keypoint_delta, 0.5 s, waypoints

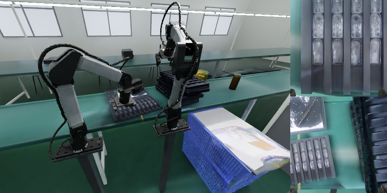R 129 201 789, -14 89 44, 96 2 27, 93. L -140 428 600, -23 90 36, 90 5 44, 92. Camera 509, 0 50 87, 100 0 0

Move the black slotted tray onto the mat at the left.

L505556505510497503500501503
